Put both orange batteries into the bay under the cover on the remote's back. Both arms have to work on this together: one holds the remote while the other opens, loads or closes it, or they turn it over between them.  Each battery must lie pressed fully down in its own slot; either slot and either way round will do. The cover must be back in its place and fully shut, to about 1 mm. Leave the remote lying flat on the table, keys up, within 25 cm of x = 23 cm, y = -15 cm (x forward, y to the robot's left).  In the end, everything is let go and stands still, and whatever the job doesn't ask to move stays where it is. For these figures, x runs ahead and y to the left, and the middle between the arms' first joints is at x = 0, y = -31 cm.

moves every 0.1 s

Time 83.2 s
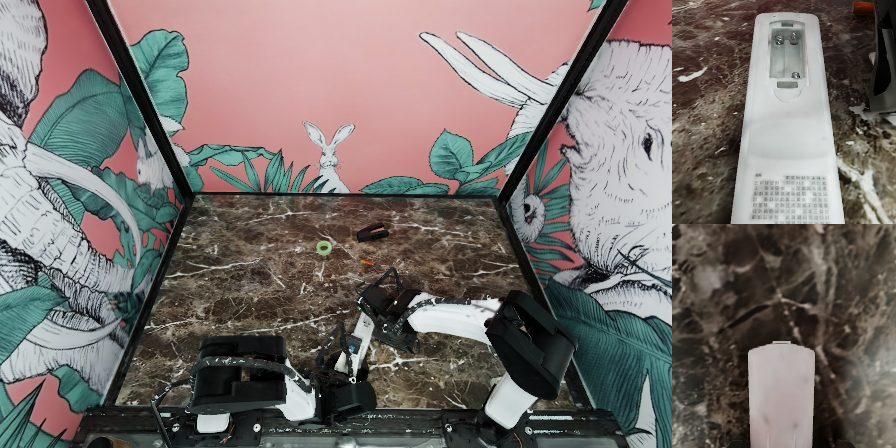C550 R542720332512598518592496462034 L516719321534552578592499460049

R499499500500500501492
R498499500500500501494
R498499500
R498499501
R498499501
R498499501
R498499500
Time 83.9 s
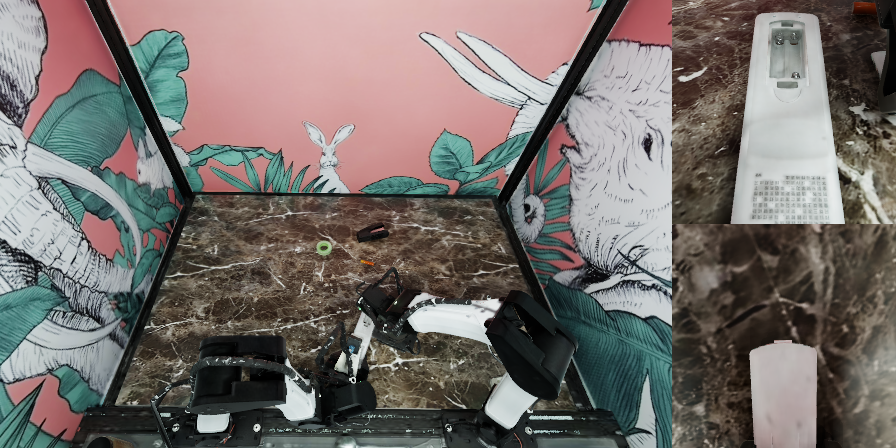C550 R542720332512598518592496462026 L516719321534552578592499460049

R498499500500499501514
R498499500500499501514
R498499501500499501508
R497499501
R497499501
R497499501
R497480501
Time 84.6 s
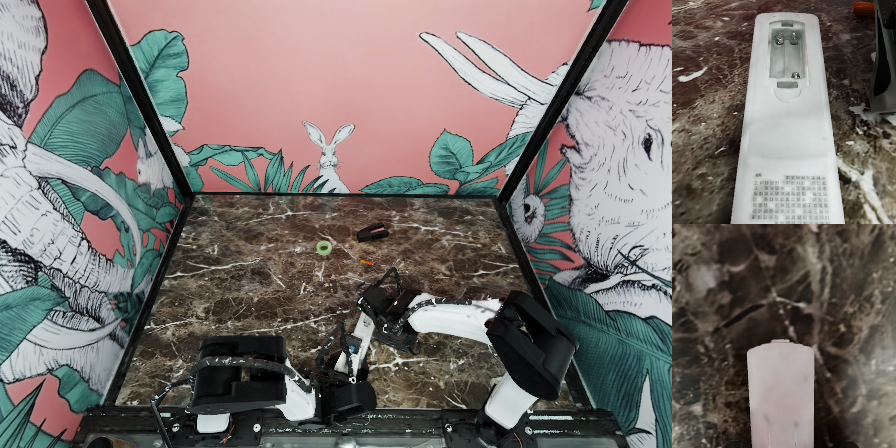C550 R542720332512598518592495462039 L516719321534552578592499460049

R497462501
R495452506499496501500
R493452512499492502500
R496469516496485500500
R500484519493480497500
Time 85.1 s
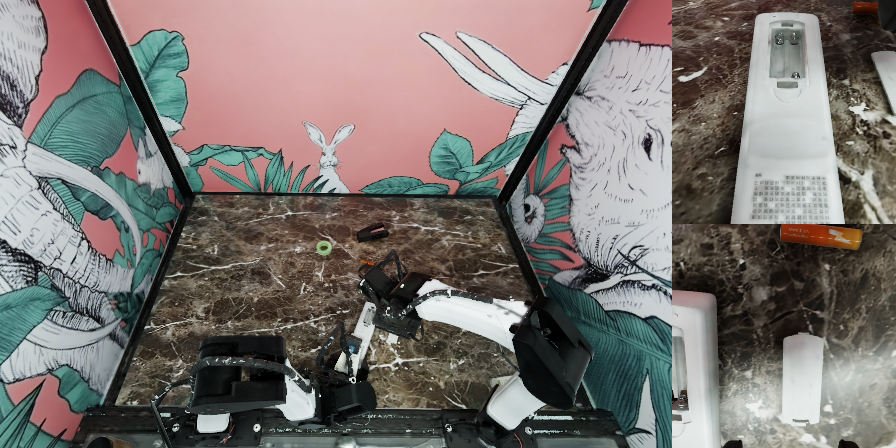C550 R540706336509598519594497467039 L516719321534552578592499460049

R498492523493475498500
R494496527493471498500
R493499527493469499500
R491498528494468500500
R490498529495468501500
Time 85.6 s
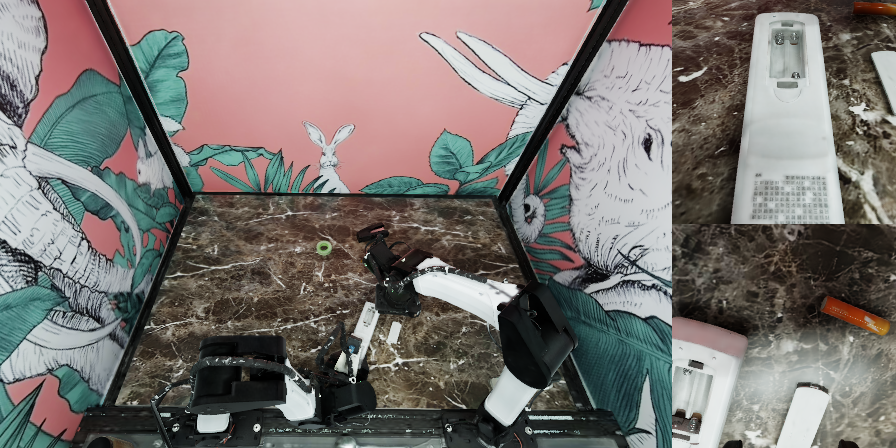C550 R540705346506599513600494496039 L516719321534552578592499460049

R490498530495467502500
R490498530496467503500
R490498530497467503500
R490498529497467503496
R489498530498467503500
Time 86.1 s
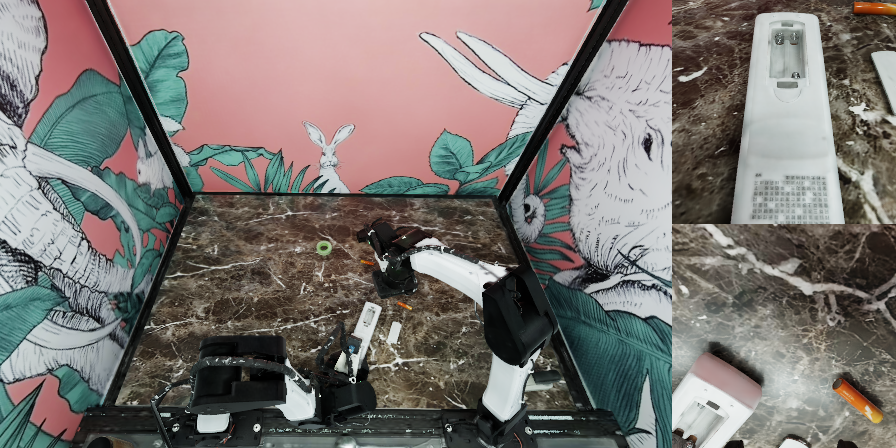C550 R539704358500599511595497530037 L516719321534552578592499460049

R490499530498468504500
R490499529499468504500
R490499529499468504500
R490499529500468505500
R490500529501468505500
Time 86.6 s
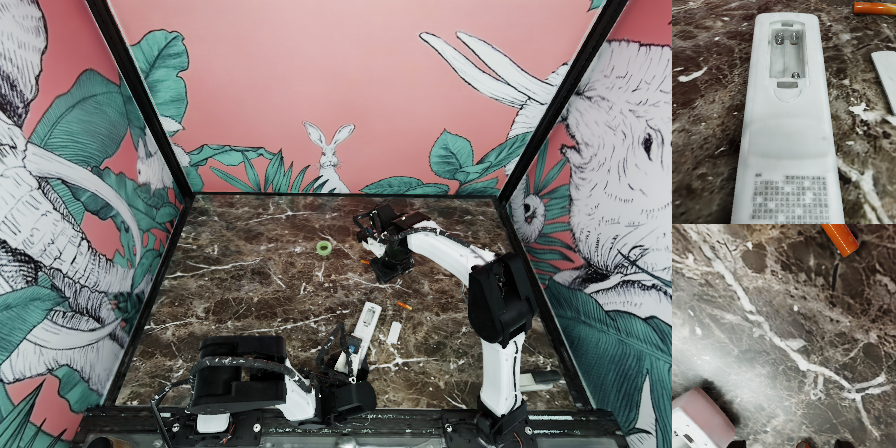C550 R537704370493599509580500560036 L516719321534552578592499460049

R491500528501468505500
R490500528502468505500
R490500528502468506500
R490500528503468506495
R491500527503469506495
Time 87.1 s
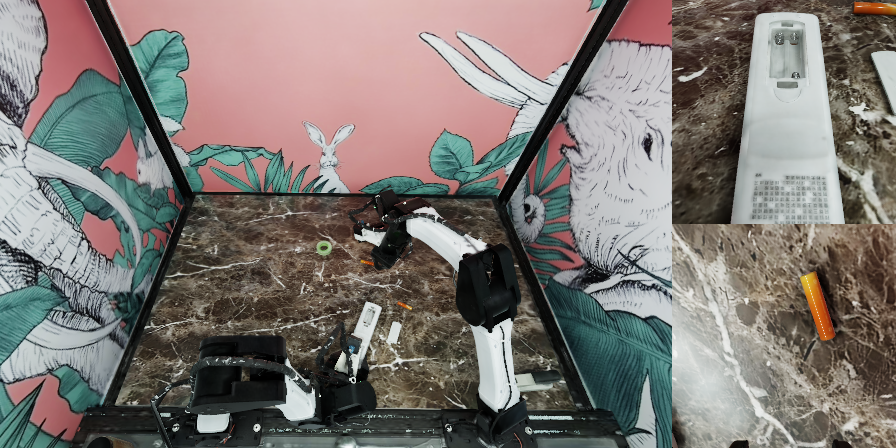C550 R535704382486598510556500583033 L516719321534552578592499460049

R492501518502476505500
R492503515502478505500
R492504513501480504500
R491504515502482504500
R493508512501486504500
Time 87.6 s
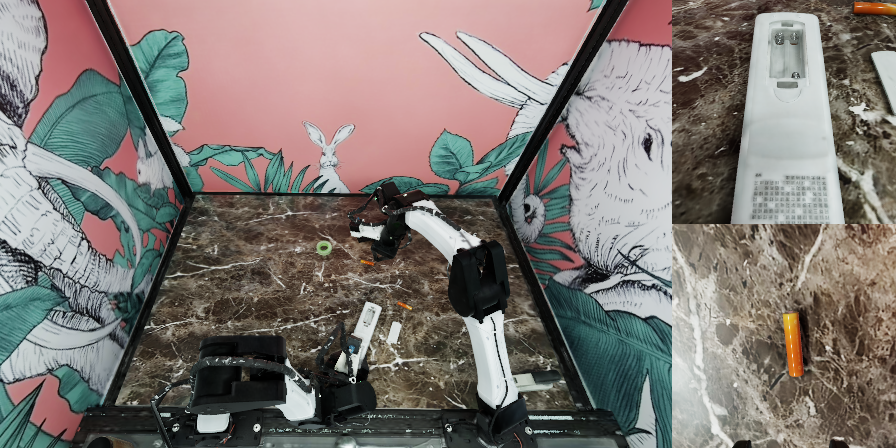C550 R534704388481598510536498593031 L516719321534552578592499460049

R495510506500489504500
R495510504499492504500
R494511505500493504500
R493513506500494503500
R493514506500495503500
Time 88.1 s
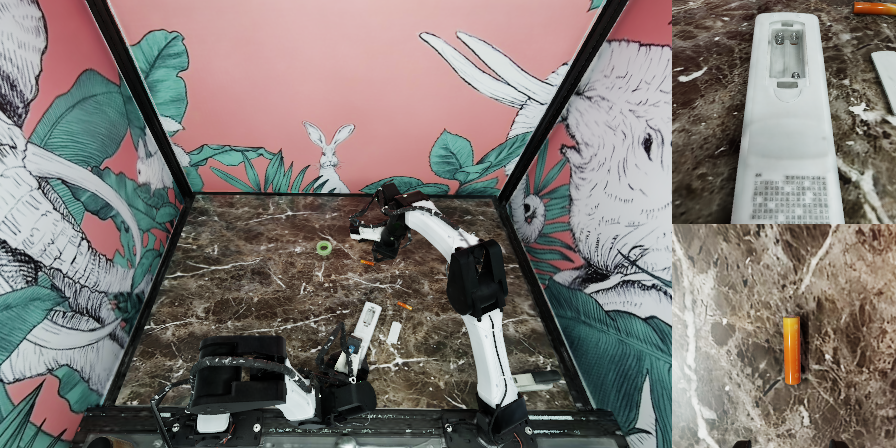C550 R534706389480598508530498595031 L516719321534552578592499460049

R494512505500496503500
R494509505500497503500
R494507504500497503500
R495507503499497503500
R495507502499497503500
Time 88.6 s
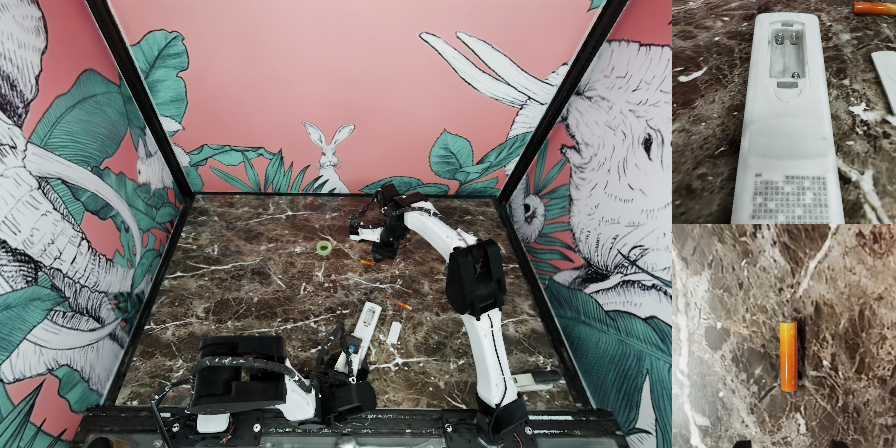C550 R534707390480598509529498596031 L516719321534552578592499460049

R495507502499497503500
R495507502499498503500
R495507502499498503500
R495507502499498503500
R495507502499498503500
R495507502499498503500
R496506502499498503500
R497504502
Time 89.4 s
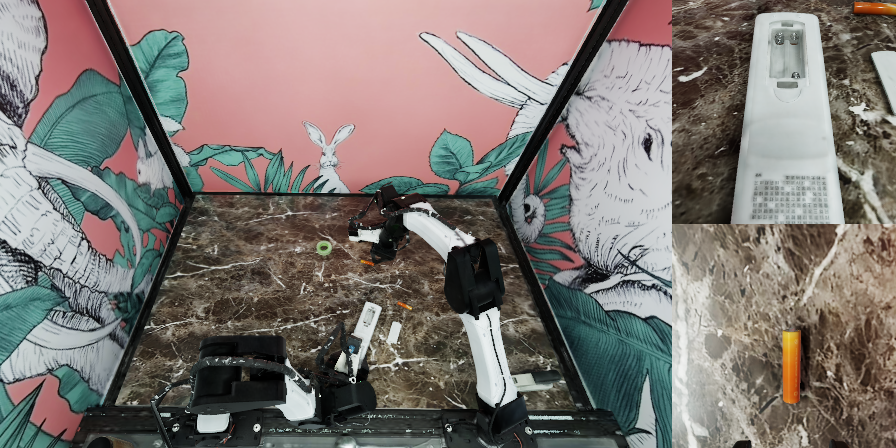C550 R533709390478597507528499596031 L516719321534552578592499460049

R498500502
R498498502
R499498502
R499498502
R499498501
R499498501
R499498501
R499498501
R499498501
R499498501
R500507501
R500513502
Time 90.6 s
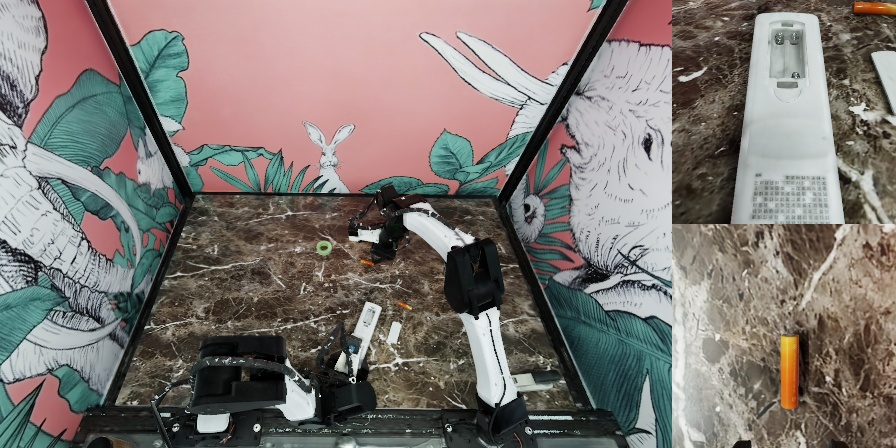C550 R533710390477597508527499596031 L516719321534552578592499460049

R500518501
R500519501
R499514501
R499511502
R499509501
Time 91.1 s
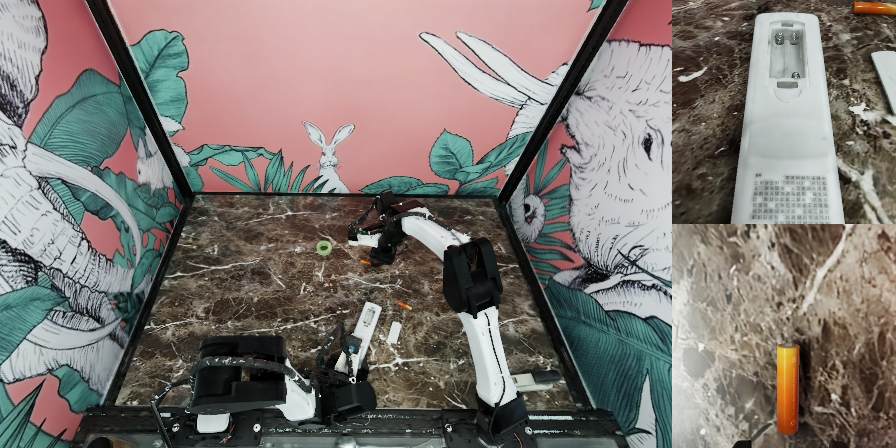C550 R533715390477597508527499596031 L516719321534552578592499460049

R500510500
R500512499
R500512500
R500510500
R500507499
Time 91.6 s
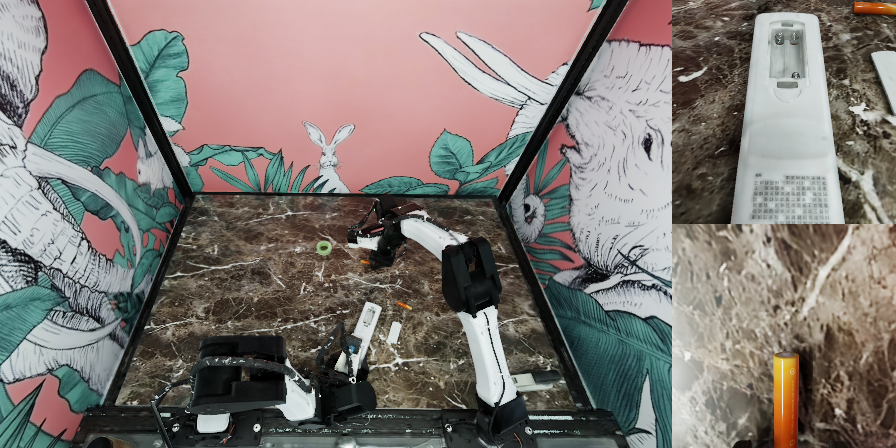C550 R533719390477597508527499596031 L516719321534552578592499460049

R500504499
R500503499
R500502499
R500502499
R500502498
R500502498
R500502499
R501502499
R500502498
R500502498
R500502498
R500502499
R500502499
R500502499
R500502498
R501502499
R501502499
R500502499
R501502499
R500502499
R501502499
R501502499
R501502499499500500495
R501502499499500500495
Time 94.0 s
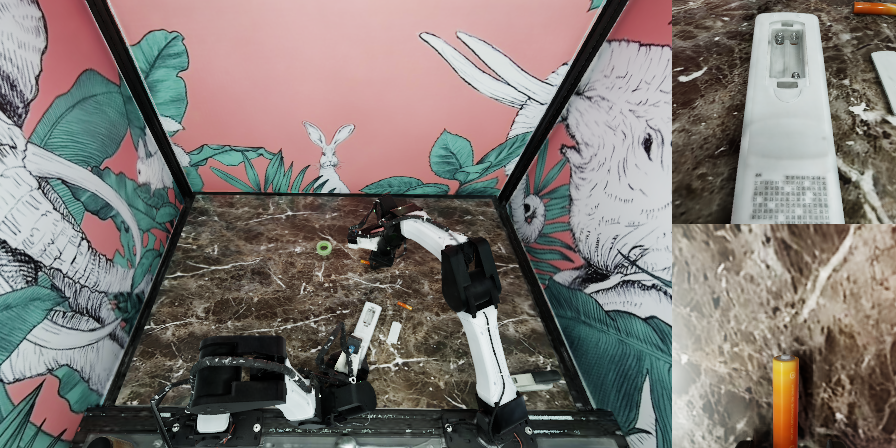C550 R533719391476597508527499596028 L516719321534552578592499460049

R501503499499500500492
R501502499500500499492
R500501499500500499492
R500501499500500500492
R500501499500500500492
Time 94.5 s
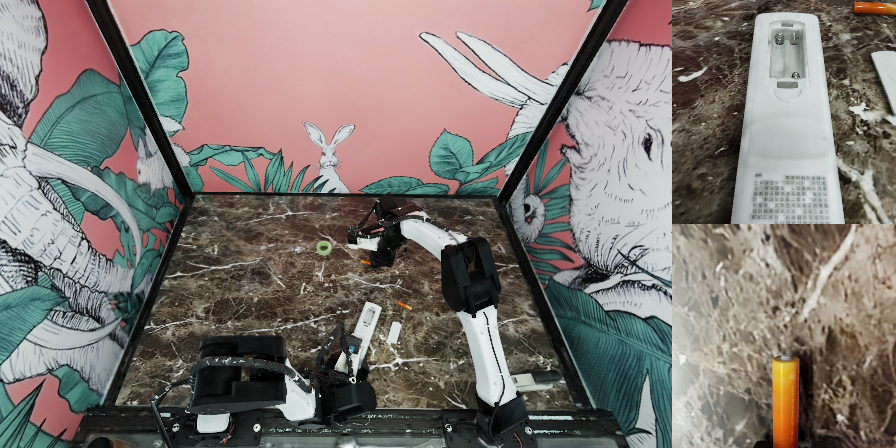C550 R533720391476597508527499596014 L516719321534552578592499460049

R500501499500500499493
R500500499500500500495
R500500499500500500495
R500500499500500500495
R500500499500500499495
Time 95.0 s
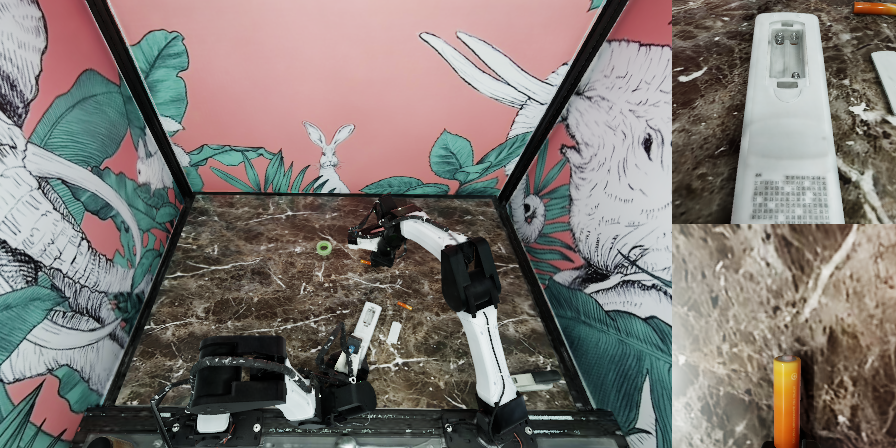C550 R533720390476597508527499596009 L516719321534552578592499460049

R500500499500500499506
hold
hold
hold
R501481499
R502462500
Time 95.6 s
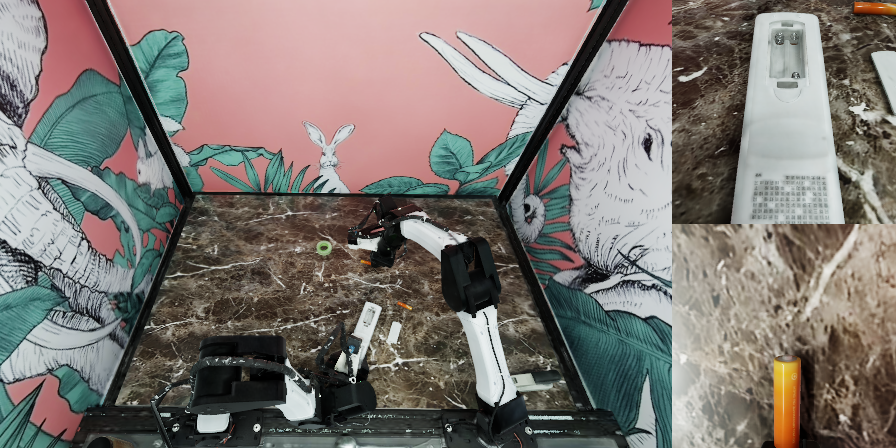C550 R533719390477597507527500596009 L516719321534552578592499460049

R501453496499504500500
R499449495499507500500
R498460484497514499500
R496465479496519499500
R493469476496523499500
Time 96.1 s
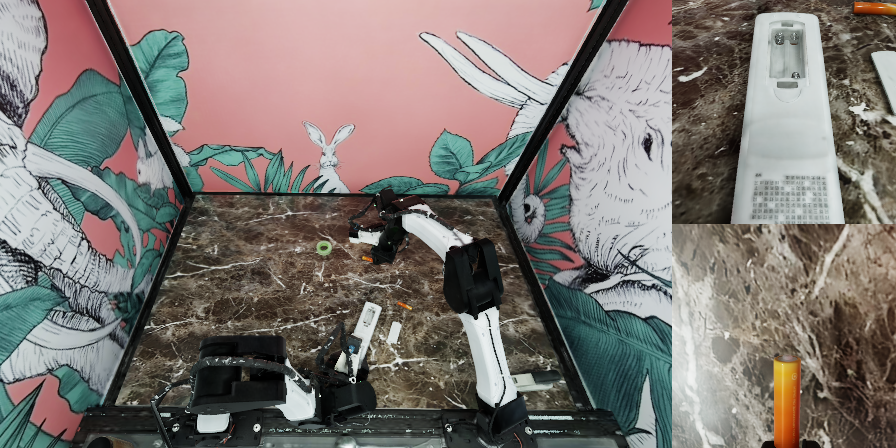C550 R533711386479598503538505592009 L516719321534552578592499460049

R491474473496526499500
R492480473496528499500
R493482475496529498500
R492481479498529499500
R492480481499530499500
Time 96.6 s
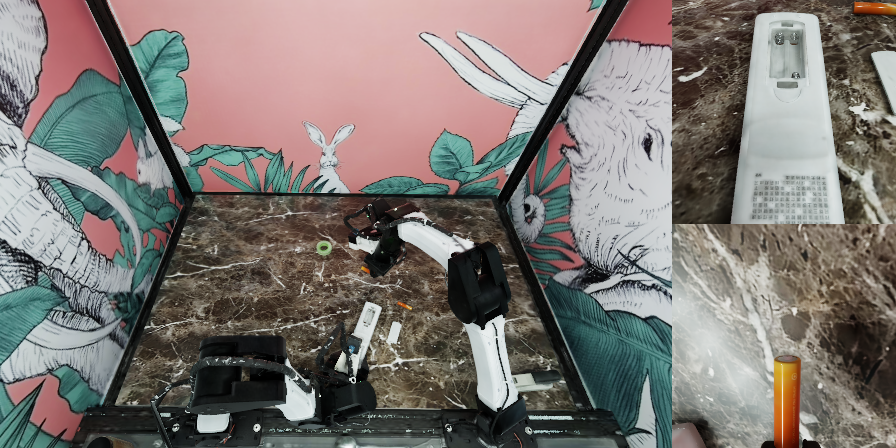C550 R531710374483599498564512576009 L516719321534552578592499460049

R492480480500530499500
R491480480500530499500
R491481480500530499500
R491482481500530498500
R492483481501530498500
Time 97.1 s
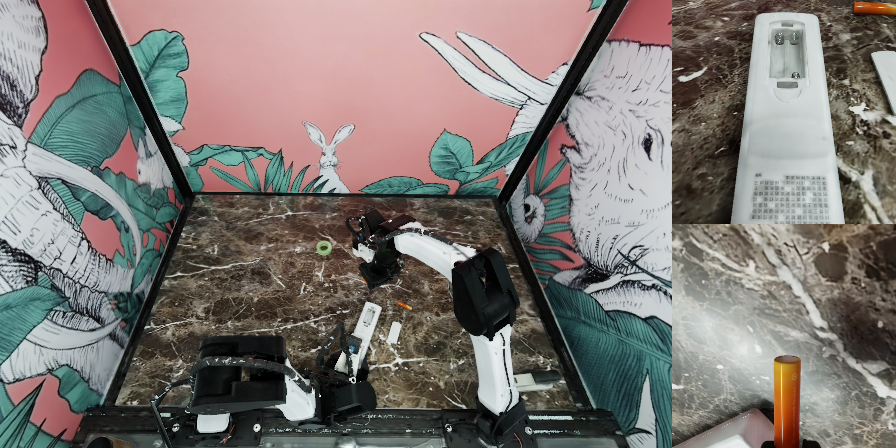C550 R528710364487599496586513550009 L516719321534552578592499460049

R492483480501530498500
R492483479501530498500
R492483480502531499500
R492484480502531499500
R493484480502531498500
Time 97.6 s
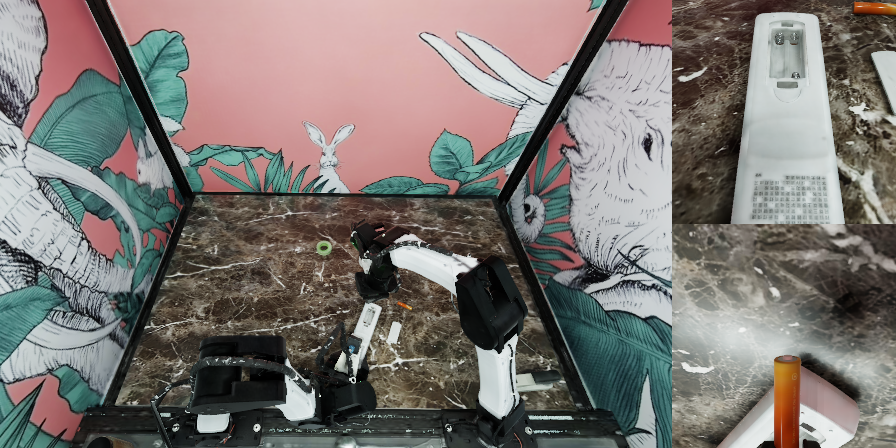C550 R526709353491599495598510518009 L516719321534552578592499460049

R492484481502531498500
R492485481502531498500
R493486480503531498500
R494487480503531498500
R496487488504523499500
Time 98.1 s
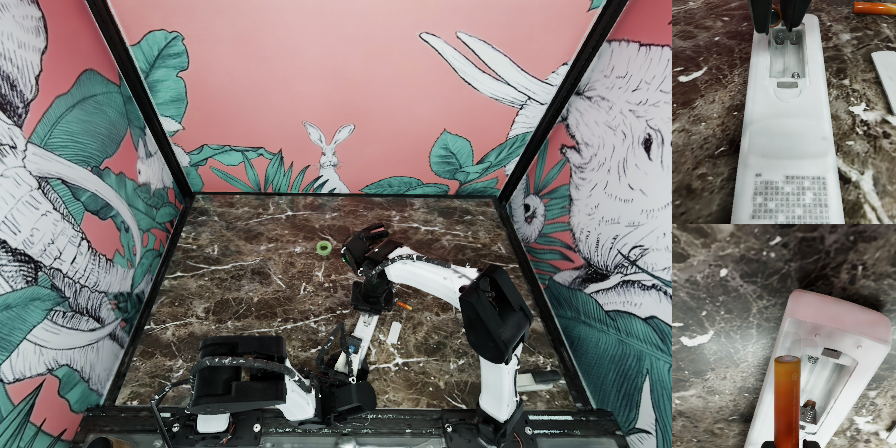C550 R523709343495600494599505486009 L516719321534552578592499460049

R496488491504521500500
R496490492505520500500
R497491491505518499500
R496492494505513500500
R497494500505510500500
